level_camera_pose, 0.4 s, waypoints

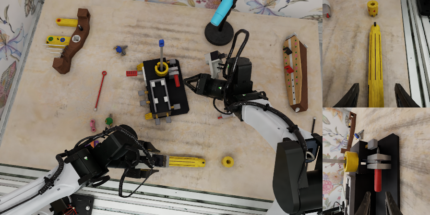R 87 705 272, -79 49 38, 56 82 11, 22. L -21 694 12, 72 69 -6, -8 0 -100, 52. Camera 764, -1 97 25, 100 1 0
R522676318421549538556582511022 L495674253572569494492500400052

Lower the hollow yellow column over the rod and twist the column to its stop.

R522676318422549538557582511021 L494678253570572496494500400052
